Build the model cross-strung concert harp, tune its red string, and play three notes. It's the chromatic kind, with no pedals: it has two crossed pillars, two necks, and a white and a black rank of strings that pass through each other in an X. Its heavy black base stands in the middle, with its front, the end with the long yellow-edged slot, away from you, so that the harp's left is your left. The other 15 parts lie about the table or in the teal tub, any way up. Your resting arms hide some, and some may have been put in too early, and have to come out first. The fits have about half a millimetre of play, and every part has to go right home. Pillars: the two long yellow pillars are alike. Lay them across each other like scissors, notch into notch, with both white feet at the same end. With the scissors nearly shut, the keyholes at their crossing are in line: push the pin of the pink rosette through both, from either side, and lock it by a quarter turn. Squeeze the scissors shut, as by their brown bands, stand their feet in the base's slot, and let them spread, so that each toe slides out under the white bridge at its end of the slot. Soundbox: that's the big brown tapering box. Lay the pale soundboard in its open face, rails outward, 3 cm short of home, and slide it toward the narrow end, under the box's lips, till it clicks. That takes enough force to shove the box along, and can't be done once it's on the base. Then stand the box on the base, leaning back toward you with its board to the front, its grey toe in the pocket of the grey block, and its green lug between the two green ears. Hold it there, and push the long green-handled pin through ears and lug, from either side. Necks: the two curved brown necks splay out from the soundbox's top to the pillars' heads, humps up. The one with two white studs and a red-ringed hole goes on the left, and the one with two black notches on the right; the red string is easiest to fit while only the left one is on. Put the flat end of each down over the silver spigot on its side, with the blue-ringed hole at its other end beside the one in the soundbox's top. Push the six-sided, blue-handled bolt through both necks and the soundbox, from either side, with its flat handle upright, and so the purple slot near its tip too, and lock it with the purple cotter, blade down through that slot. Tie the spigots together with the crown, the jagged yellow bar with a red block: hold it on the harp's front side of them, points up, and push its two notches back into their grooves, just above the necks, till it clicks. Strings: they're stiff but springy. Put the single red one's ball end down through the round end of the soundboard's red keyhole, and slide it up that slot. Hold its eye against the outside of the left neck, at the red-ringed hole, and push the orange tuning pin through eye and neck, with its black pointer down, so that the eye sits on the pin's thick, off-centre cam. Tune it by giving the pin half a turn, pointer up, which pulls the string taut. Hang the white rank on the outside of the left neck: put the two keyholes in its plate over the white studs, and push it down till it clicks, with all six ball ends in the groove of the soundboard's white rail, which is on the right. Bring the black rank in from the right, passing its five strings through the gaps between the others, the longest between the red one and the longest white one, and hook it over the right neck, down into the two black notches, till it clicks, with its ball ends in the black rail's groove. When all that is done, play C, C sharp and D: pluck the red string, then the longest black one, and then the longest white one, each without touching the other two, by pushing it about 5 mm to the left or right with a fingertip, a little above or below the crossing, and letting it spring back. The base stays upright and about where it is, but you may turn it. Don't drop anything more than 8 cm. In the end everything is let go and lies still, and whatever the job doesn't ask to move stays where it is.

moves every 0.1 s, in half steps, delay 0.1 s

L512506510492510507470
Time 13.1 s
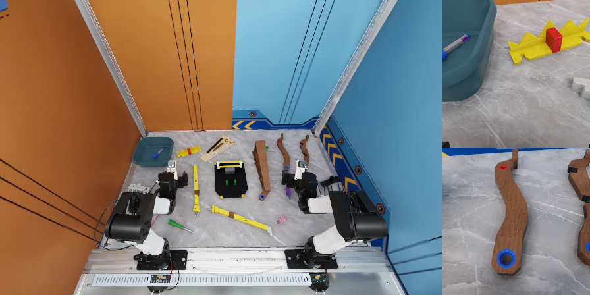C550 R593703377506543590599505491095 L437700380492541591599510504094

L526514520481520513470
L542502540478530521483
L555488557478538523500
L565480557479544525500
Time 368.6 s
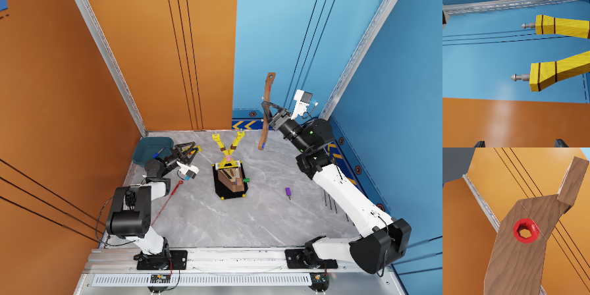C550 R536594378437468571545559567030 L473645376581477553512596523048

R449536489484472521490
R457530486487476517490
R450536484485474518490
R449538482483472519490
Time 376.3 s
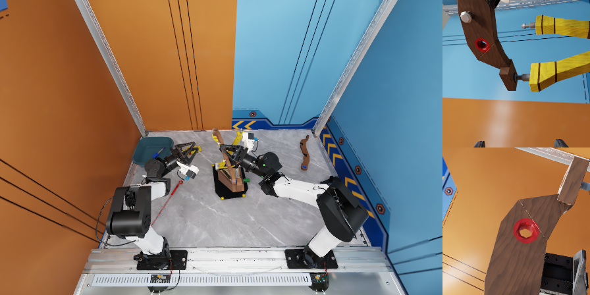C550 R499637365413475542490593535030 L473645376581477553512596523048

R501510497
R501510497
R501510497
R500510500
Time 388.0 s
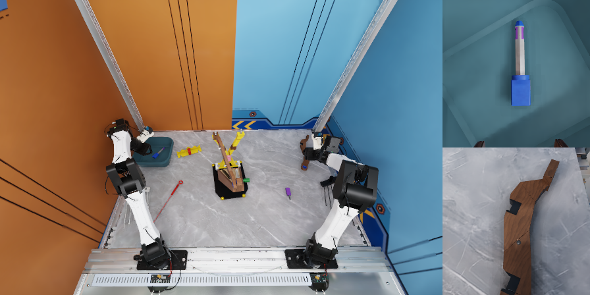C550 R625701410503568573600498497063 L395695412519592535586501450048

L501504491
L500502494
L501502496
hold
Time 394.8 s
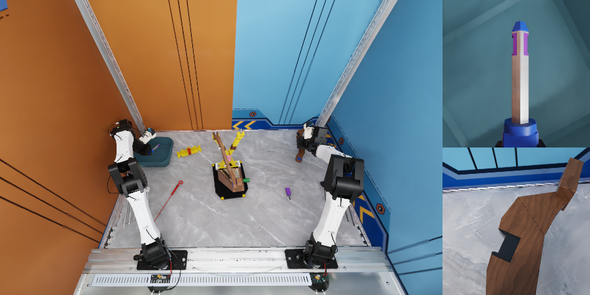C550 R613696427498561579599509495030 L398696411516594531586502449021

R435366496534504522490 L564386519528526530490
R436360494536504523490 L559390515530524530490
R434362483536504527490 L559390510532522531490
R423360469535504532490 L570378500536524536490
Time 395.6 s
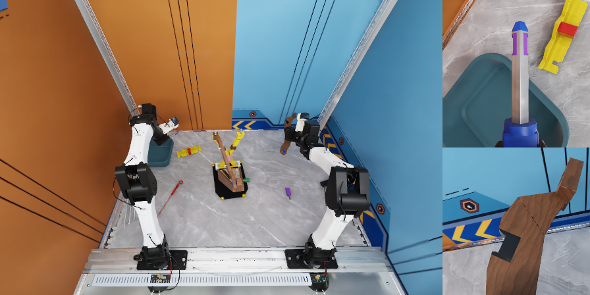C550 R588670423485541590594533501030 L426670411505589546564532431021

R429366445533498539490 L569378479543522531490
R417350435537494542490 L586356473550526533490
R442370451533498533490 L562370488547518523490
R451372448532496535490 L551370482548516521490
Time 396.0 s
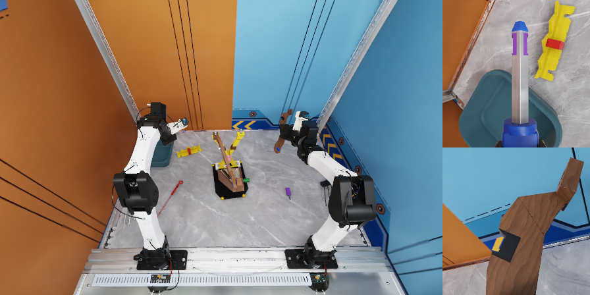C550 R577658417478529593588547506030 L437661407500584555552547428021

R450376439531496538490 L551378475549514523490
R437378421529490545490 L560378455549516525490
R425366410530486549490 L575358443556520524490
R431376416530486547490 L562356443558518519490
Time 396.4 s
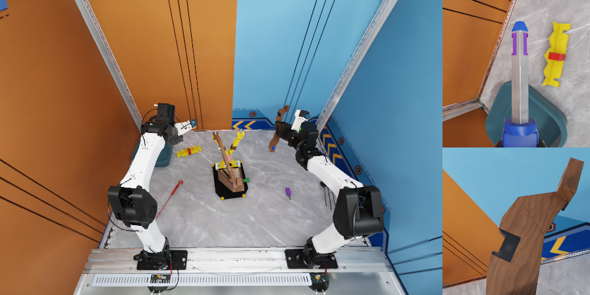C550 R566644409469515594577561516030 L450648399499574567536563431021

R442396428527486544490 L543364448556514514490
R450420437521486541490 L532382454551510511490
R449440442514486538490 L530392453550508509490
R445446441511484536490 L530396449550508509490
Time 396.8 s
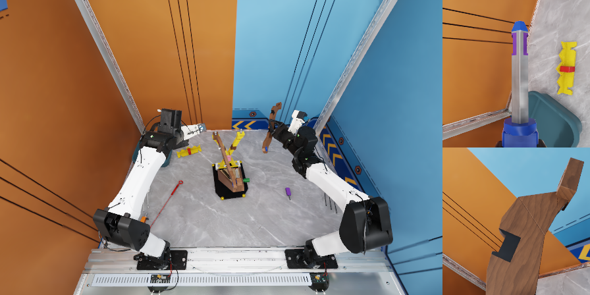C550 R555635400460502592564572527030 L458636389502562578526575440021

R444442440513482536490 L528392443551508507490
R448442438514482538490 L526392437555508505490
R449444436512482538490 L527396433555508504490
R453446436511482536490 L525406434553506504490
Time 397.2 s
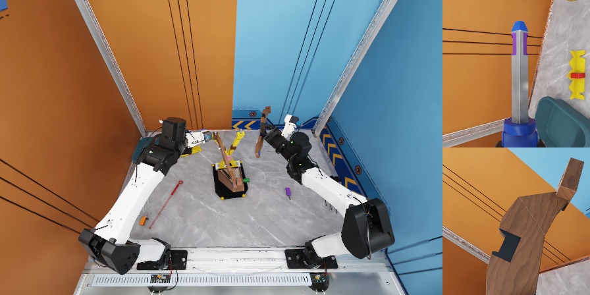C550 R543634393450496586549581532030 L466628377505549587515586451021

R455442434509482537490 L525420434552506502490
R458442432509482537490 L526434431552506502490
R462444431509482537490 L524444432549506501490
R466448431507482536490 L520450431548506497490
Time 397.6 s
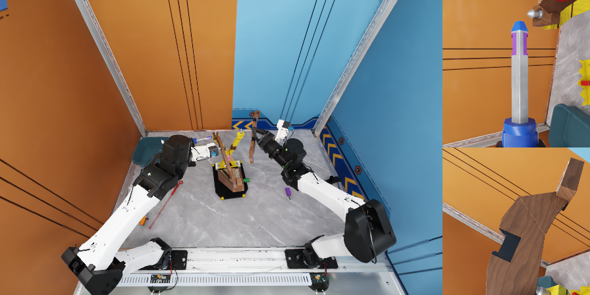C550 R533633385441490580533588535030 L473626365512536593505593463021

R469450433506482534490 L513454431547504494490
R472450434506482534490 L511464430544504492490
R477450436507484531490 L504472430542504491490
R484452440506486528490 L499478432540502488490
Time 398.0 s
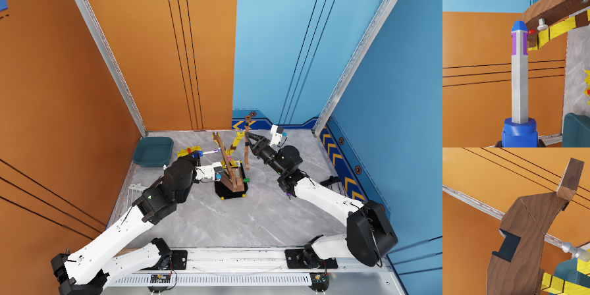C550 R525632377434484574518592536030 L479630352519524595497597476021

R488452445505488526490 L492484433538502486490
R497460452508492523490 L489492436534502483490
R502470459509494520490 L485500442529502481490
R507480466511498517490 L483506447525500480490
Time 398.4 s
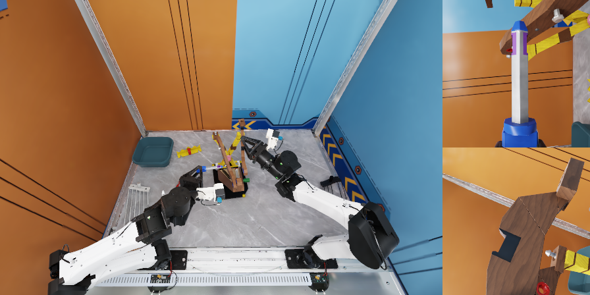C550 R520631371430480569508593535030 L481636340527513595493599488021

R508490476507500514490 L485506452520502478490
R510494481506502511490 L485502459517502477490
R513498489505502509490 L485500469513500478490
R512496491505502509490 L489496481511498479490
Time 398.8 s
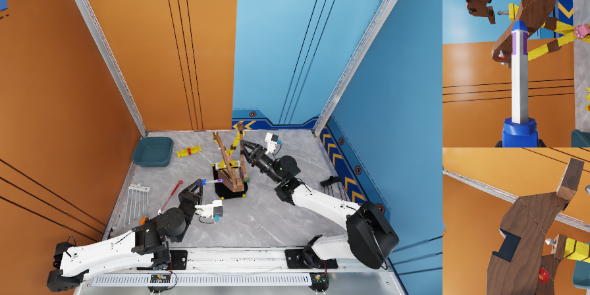C550 R519634368429478567505593536030 L481644331534506594494600496021

R511490494505504509490 L492492490509498478490
R509486495505504507490 L495490493507498478490
R509486497505504507490 L497486497505498479490
R509488495504504505490 L497482497506498481490
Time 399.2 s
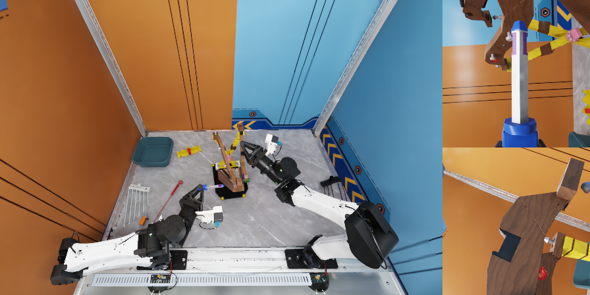C550 R520634368430477567504593536029 L482648329535504594495600498021

R509488495504504505490 L497484499504498482490
R509490495504502505490 L500488500505498483490
R508490497504502505490 L502492499503498486490
R508488497 L502490499503498486490
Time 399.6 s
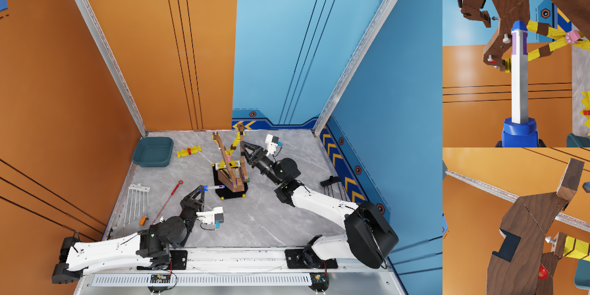C550 R520634367430476567504593537029 L483650329535503594496600498021

R506490500 L497484499503498486490
R504494501 L496478499505498483490
R502498499 L494476500505498483490
L494476500503498486490
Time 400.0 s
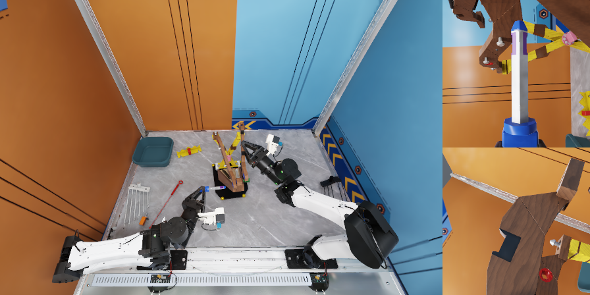C550 R520633367431474567502592538029 L483651329535503594495600498021

L495476498503498486490
L495478498503498486490
L496480499502498489490
L496486499502500493490
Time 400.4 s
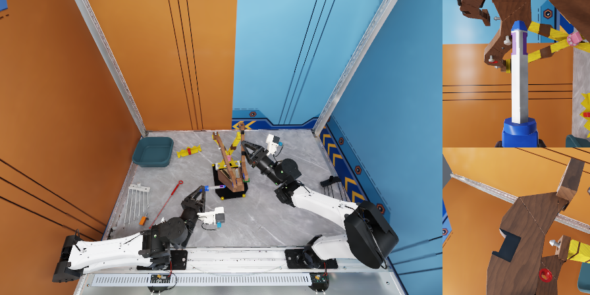C550 R520633367431474567502592538029 L483649329534501594499600500021

L498494501
hold
hold
hold
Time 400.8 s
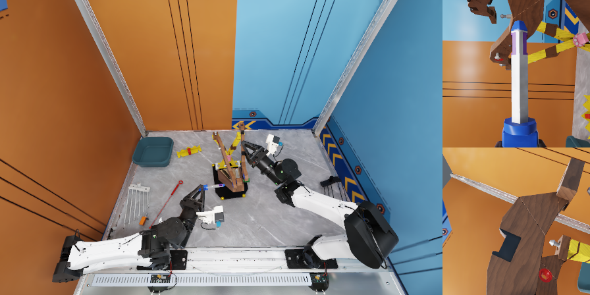C550 R520633367431474567502592538029 L483648329534499594502600500021

hold
R501500497
R501504497
R499510498
R497514499
R497514499
R496510501
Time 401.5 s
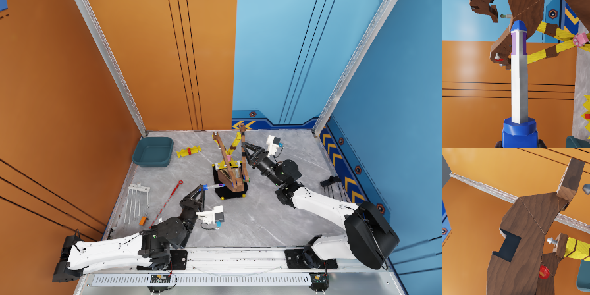C550 R521634367431474567502592538029 L483648329534499594502600500021

R496506501
R495506504
R495508504
R495508504
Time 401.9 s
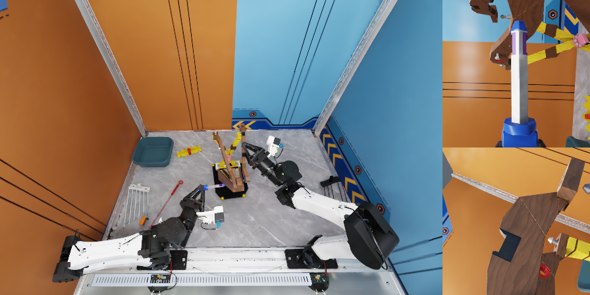C550 R521634366431473567502592539029 L483648329534499594502600500021

R495510504
R495510504
R495510504
R497508503
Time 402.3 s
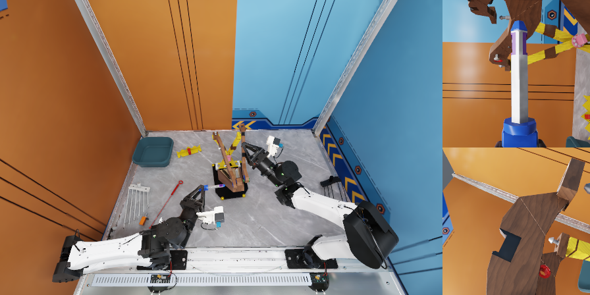C550 R521634366431473567502592539029 L483648329534499594501600500021

R499504503
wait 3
R500502500
R500506500
R500510500
R502516499
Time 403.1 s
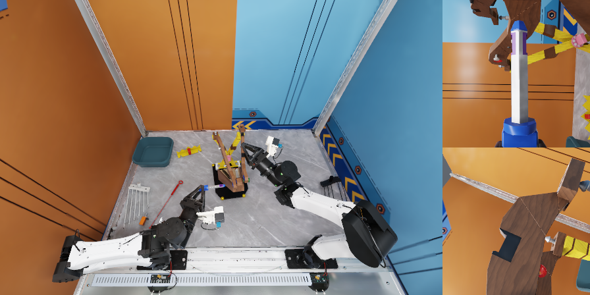C550 R520635367431474567502592538029 L483648329534499594501600500021

R502518499
R501516497
R501512497
R501512497
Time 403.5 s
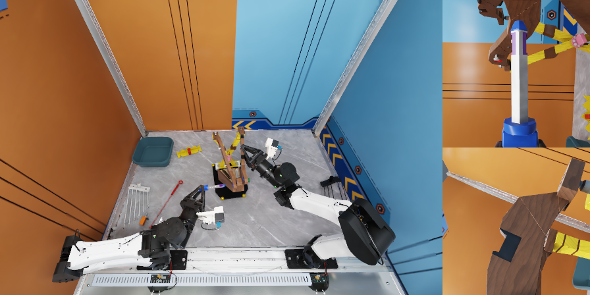C550 R520639367431475567503593538029 L483648329534499594501600500021

R501512497
R502512499
R500514500
R500514500
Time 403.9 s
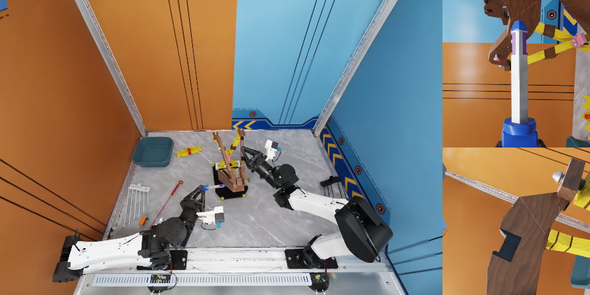C550 R520641367431475567503593537029 L483648329534499594501600500021

R502512499
R501506497
R501504497
hold
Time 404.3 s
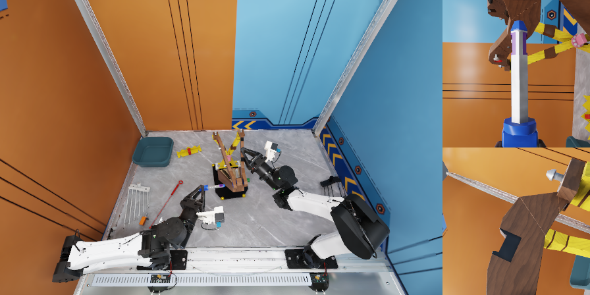C550 R520643367431474567502592538029 L483648329534499594501600500021

hold
hold
hold
hold
R499502503500502500490 L504498501501500497490
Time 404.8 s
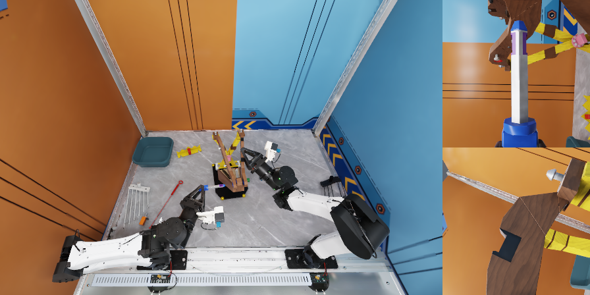C550 R520643367431473567502592539029 L483648329534499594501600500021

R499500504500506500490 L509498501
R497500503 L514498503
R495500504 L516496503
R495502504 L516494503502500493490
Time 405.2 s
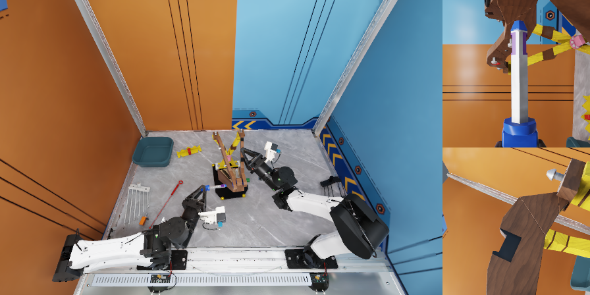C550 R520643367432473568502592539029 L485649329534500594500600500021

R497502503 L516492503501500491490
R497500503 L516494503501500491490
R497500503 L516494503500500494490
R497500503 L509492501502500493490
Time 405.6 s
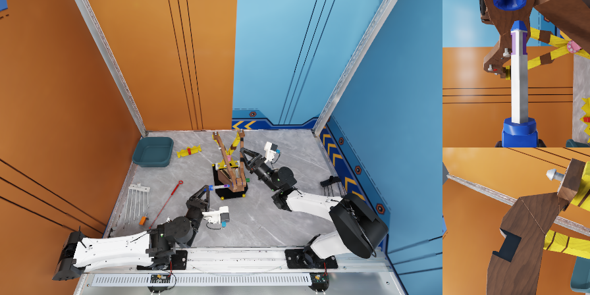C550 R520643367433473569502592539029 L488650330534501594498600500021

R497500503 L503490501501500491490
R497500503 L499488498501500491490
R499500504 L497490499501500491490
L497492499502500493490
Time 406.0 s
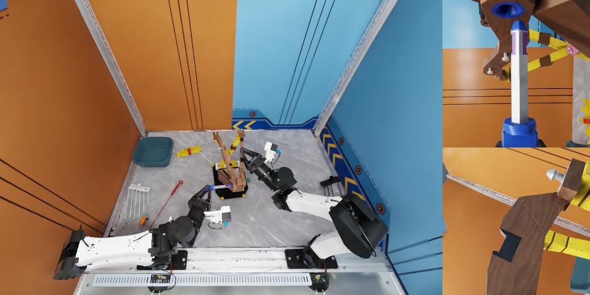C550 R520643367433473569503592539029 L489650330534501594498600500021

L497490499501500491490
L497492499500500494490
hold
hold
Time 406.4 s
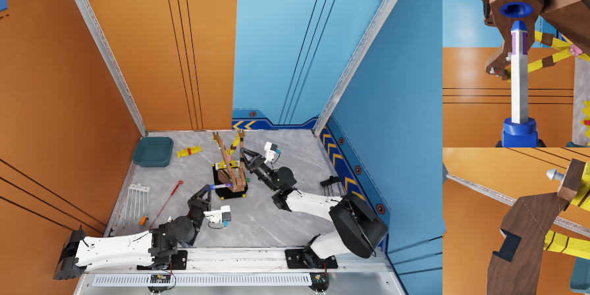C550 R520643367433473569503592539029 L488650330534500594500600500021

hold
hold
hold
L504498501
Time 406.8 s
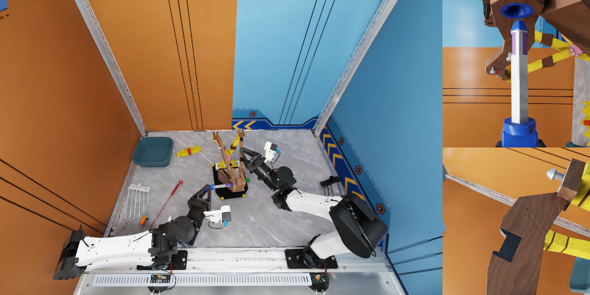C550 R520643367433473569503592539029 L488650330534500594501600500021

L509496501
L511496502
L513496502502498499490
L513500502
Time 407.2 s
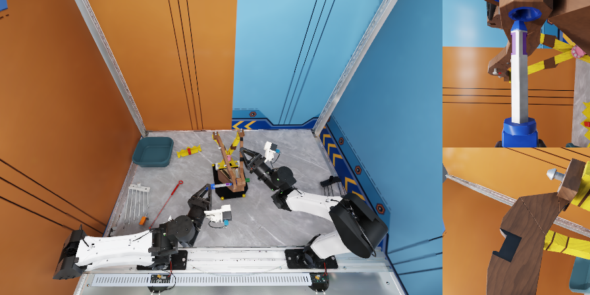C550 R520643367433473569503592539029 L489649330534500594502600500021

L513498502
L513496502
L513496500
L510496498
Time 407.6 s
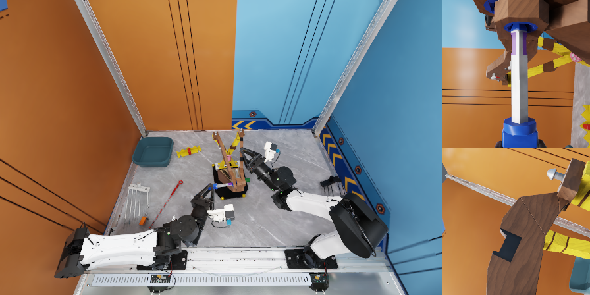C550 R520643367433473569503592539029 L492649331534499594502600500021

L506496498
L504496499
L502496499
hold
